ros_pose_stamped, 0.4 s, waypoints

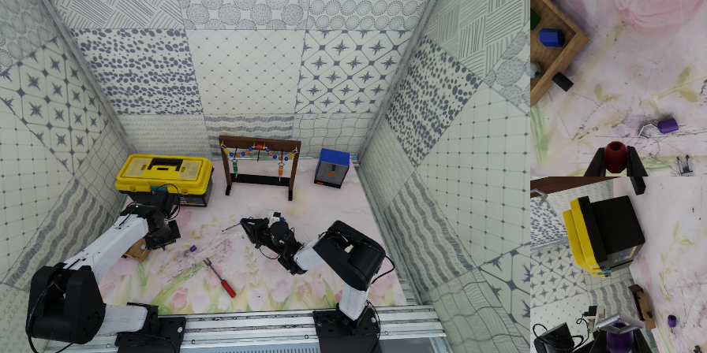R 312 17 119, 64 74 -20, -29 -1 -96, 16. L 259 291 99, 15 12 -98, 41 -91 -5, 17. Camera -97 -28 876, 64 -4 -77, -4 -100 2
right_pose: {position: {x: 0.3116, y: 0.0173, z: 0.1191}, orientation: {x: -0.692, y: 0.348, z: -0.155, w: 0.613}}
right_gripper: {position: 0.0163}
left_pose: {position: {x: 0.2585, y: 0.2915, z: 0.0992}, orientation: {x: -0.974, y: -0.204, z: -0.085, w: 0.042}}
left_gripper: {position: 0.0167}

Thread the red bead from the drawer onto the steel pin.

right_pose: {position: {x: 0.3113, y: 0.0169, z: 0.1187}, orientation: {x: -0.690, y: 0.349, z: -0.153, w: 0.615}}
right_gripper: {position: 0.0015}
left_pose: {position: {x: 0.2571, y: 0.2565, z: 0.1142}, orientation: {x: -0.995, y: -0.023, z: -0.093, w: 0.019}}
left_gripper: {position: 0.0025}
